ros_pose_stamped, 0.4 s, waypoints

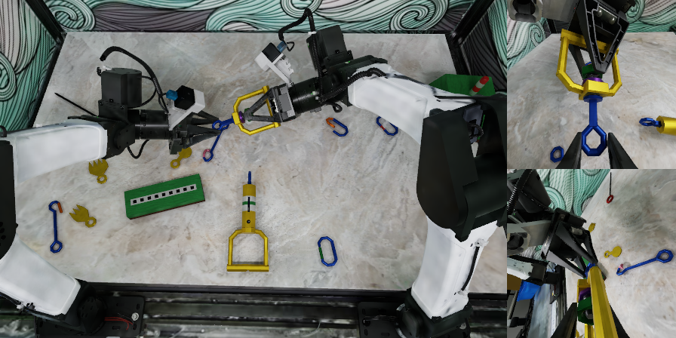R 376 2 149, -14 92 -36, 59 -21 -78, 24. L 362 84 125, 21 -92 -35, -98 -19 -8, 24. Camera -2 -18 698, 42 3 -91, 2 -100 -2
right_pose: {position: {x: 0.3763, y: 0.0017, z: 0.1492}, orientation: {x: -0.767, y: -0.298, z: -0.122, w: 0.555}}
right_gripper: {position: 0.0239}
left_pose: {position: {x: 0.3624, y: 0.0844, z: 0.1255}, orientation: {x: 0.618, y: -0.540, z: 0.462, w: 0.337}}
left_gripper: {position: 0.0245}

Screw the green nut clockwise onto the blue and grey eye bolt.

right_pose: {position: {x: 0.3717, y: 0.0025, z: 0.1525}, orientation: {x: -0.549, y: -0.614, z: -0.364, w: 0.435}}
right_gripper: {position: 0.0000}
left_pose: {position: {x: 0.3598, y: 0.0810, z: 0.1293}, orientation: {x: 0.611, y: -0.540, z: 0.465, w: 0.345}}
left_gripper: {position: 0.0000}
